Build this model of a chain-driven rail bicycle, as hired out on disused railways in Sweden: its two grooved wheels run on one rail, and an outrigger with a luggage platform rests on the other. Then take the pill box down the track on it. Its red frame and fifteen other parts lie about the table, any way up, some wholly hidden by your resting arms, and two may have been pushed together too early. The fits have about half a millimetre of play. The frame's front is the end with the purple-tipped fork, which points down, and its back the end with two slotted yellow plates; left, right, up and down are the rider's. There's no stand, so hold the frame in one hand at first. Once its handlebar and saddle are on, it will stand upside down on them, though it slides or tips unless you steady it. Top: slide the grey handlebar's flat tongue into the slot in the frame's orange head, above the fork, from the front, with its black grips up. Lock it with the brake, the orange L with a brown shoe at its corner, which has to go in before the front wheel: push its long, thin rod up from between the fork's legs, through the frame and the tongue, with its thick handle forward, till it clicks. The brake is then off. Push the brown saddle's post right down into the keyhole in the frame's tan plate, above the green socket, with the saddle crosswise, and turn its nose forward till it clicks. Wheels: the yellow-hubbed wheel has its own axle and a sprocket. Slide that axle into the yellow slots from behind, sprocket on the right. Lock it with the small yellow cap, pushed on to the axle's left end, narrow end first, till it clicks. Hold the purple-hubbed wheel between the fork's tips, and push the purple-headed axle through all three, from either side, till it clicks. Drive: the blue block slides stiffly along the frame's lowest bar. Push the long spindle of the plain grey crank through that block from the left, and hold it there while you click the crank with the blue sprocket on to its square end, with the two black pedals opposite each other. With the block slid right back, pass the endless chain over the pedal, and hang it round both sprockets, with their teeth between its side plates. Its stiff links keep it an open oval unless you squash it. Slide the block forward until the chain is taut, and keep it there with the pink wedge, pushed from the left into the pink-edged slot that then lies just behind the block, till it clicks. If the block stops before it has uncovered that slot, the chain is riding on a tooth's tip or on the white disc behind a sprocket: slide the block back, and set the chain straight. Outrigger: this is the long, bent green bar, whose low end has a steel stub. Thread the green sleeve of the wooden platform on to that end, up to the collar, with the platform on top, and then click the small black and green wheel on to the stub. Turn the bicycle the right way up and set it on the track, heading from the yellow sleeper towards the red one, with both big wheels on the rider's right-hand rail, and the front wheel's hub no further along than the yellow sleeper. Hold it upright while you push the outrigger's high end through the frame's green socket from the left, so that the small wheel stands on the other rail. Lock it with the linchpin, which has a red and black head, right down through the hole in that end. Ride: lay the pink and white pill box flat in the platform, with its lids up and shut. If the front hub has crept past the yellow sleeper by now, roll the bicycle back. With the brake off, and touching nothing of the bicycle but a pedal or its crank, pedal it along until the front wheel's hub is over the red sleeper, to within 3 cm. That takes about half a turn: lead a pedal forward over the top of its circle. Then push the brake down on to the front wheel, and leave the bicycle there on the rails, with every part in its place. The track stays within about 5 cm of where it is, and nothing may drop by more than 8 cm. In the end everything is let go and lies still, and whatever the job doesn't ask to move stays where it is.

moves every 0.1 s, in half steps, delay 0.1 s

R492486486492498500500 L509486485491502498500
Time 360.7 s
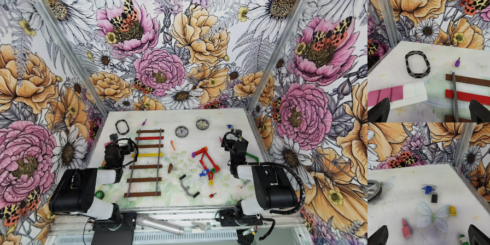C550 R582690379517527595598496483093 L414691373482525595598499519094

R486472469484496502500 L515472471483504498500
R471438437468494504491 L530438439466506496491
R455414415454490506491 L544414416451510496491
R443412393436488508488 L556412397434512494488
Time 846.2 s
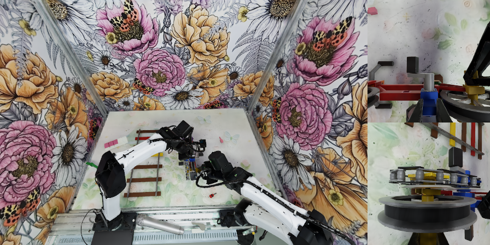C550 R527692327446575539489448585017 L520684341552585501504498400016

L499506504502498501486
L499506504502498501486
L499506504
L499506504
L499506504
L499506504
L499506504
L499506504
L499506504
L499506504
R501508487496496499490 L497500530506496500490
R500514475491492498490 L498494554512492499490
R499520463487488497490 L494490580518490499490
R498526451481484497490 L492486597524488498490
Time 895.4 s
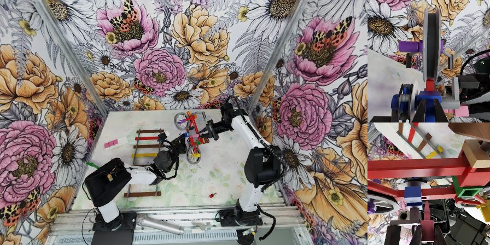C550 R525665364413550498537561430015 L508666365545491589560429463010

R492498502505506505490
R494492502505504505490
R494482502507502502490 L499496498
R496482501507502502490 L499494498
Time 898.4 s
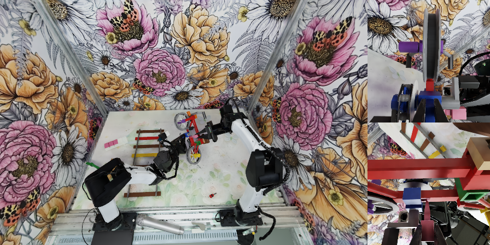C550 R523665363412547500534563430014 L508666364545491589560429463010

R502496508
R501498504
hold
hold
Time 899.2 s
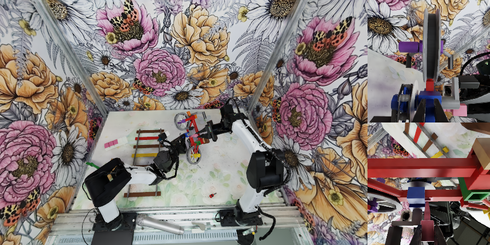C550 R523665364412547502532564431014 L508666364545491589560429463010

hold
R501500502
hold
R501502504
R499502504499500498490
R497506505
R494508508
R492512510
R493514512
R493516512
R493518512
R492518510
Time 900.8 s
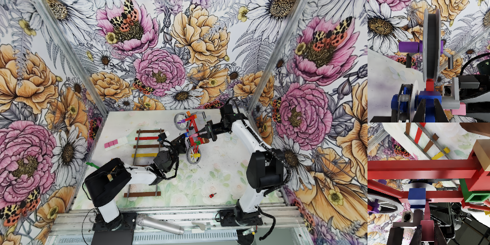C550 R523665364411546503531564430014 L507666365545491589560429463010

R494516510
R496514509
R500510506
R501506504
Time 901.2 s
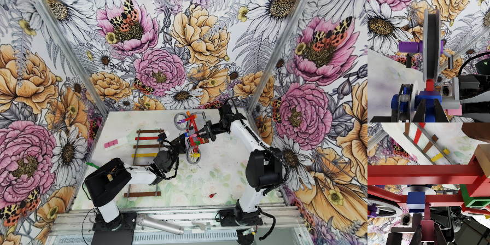C550 R522666365412547502532564430015 L507666365545492589560429463010

R503502505
R503502505
R503502503
R503502503
L501496498
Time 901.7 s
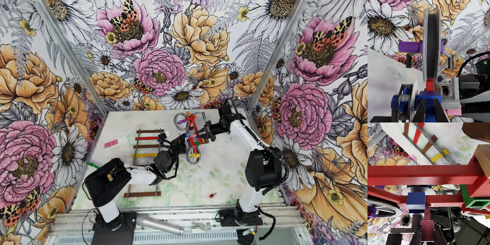C550 R522667365412547502532564430015 L507666365545492589561429463010

L501496498
R497504505 L502496499
R493508506 L502496499
R490514511 L502496499
R489520513 L503496497
R487528514 L513478488504508493491
R488534516503502495490 L522460482509512487491
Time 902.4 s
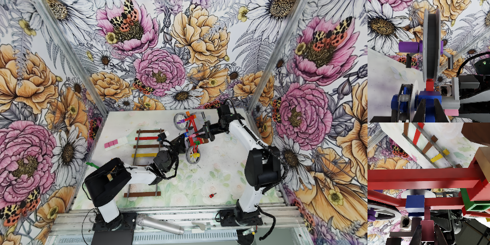C550 R520668366412547501532563430015 L507666365544492589561429464010

R491534515503500497490 L528442474514516482491
R497532513504500499490 L531424469517518477491
R499530513505504497490 L531424469517520477491
R501528510508508492490 L531426469517520477491
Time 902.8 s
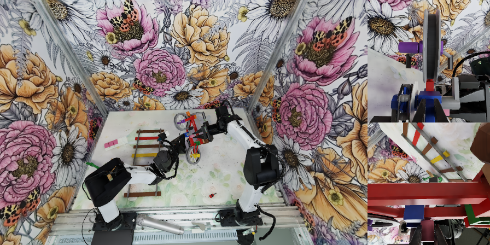C550 R519670367411546501532564430015 L507666365545492589561429464010

R501526510503508487490 L533424467517520477491
R502518508499504482490 L533418467518522475491
R503516510500502485490 L533416467520522474491
R503516510501500489490 L533416467520522474491
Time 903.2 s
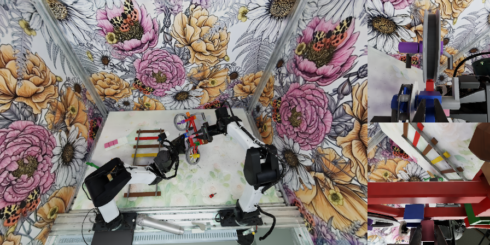C550 R519671367411546502531563429015 L507667365544494589562430465010

R503510505505500495490 L523444477514514482491
R503500505506498498490 L513470488508508490491
R505496503 L508480492505504495491
R507492502506500500490 L503490495503502497491
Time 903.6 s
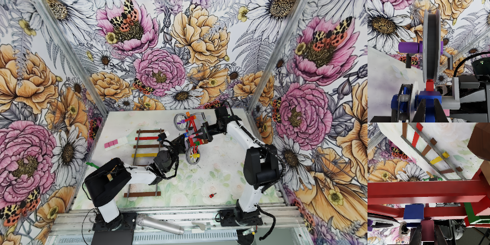C550 R519671367412547502532563429015 L507667365544494589561429465010

R504492501 L505490495
R502492499 L505490495
R502492499 L505490495
R502492499 L505490495
R502492499 L505490495
R502492499 L505490495
R502492499 L505490495
R502492499 L505490495
R502492499 L503490497
R502492499 L503490497
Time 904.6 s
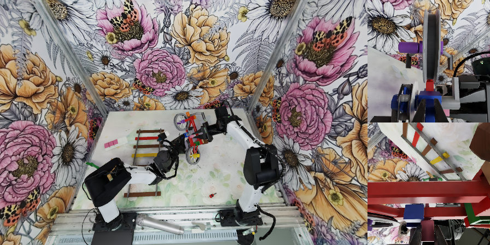C550 R519671367412547502532563430015 L507667365544493589561429465010

R502494499 L503490497
R502494499 L503492497
L503494497
L503494497
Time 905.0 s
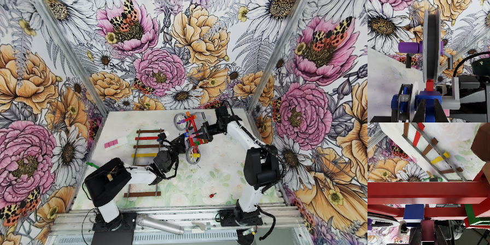C550 R519670367412547502532564431015 L507667365544492589561429464010

L503496497
L503498497
L503498497
R499498496498500501490 L500520500495500505491
R500494494499498502490 L497542503491498513491
R500492492 L493548504489496513491
R500490492 L491554506488496516491
R498490494 L489552507488496516491
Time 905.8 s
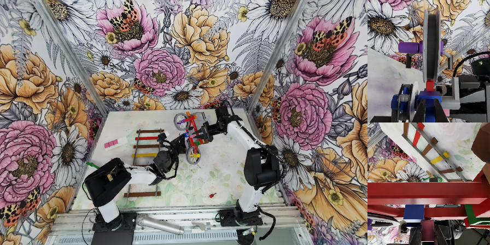C550 R519670366412547502532564431015 L507666365544492589560429464010

R498488494 L490550509489494515491
R498492499 L493532506492496510491
R498496501 L499516502497500503491
R499498502501500502490 L501508502
R499500502 L500500500500500500491
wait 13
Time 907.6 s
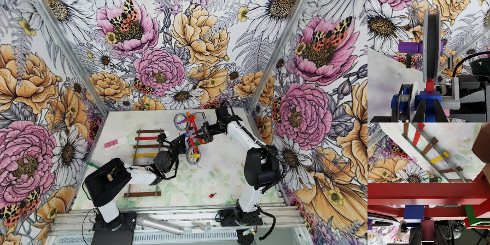C550 R519670366411546502532564431015 L507666365544492589560429464010

R503500497502500499532
R506500492502500499532
R506500490499500498525 L500504500
R503502479493498498500 L490506509
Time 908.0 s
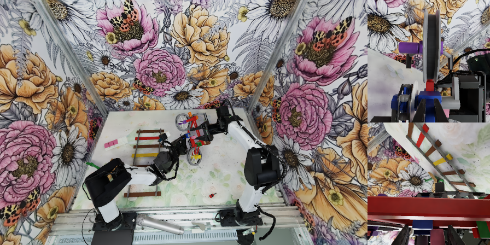C550 R520670368411545504531567433045 L509666363548491587559429461010

R497500480493498498500 L483508515496492501491
R494500485493496498500 L483508515496492501491
R494500485491496498500 L485508512496492501491
R494502483491496498500 L488508509497494503491
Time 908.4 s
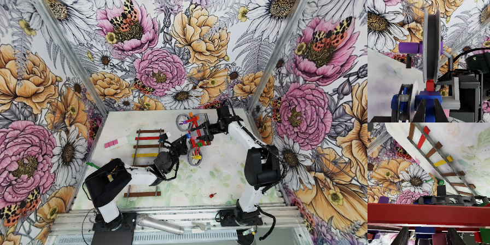C550 R520670369411545505531568433045 L509666363548491587558429460010

R494502483491498498500 L490508509499494502491
R495502483491498498500 L490508509499494502491
R505498480489498497500 L491508506
R515494478487498497500 L495506505
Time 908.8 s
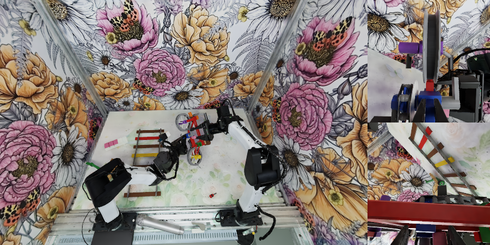C550 R520670369411545506531569434045 L509666363547491588559429461010

R533484477487496497500 L497508503
R553472480491496498500 L501506502
R543470474499488496500 L502506499
R525480460503480495500 L502506499
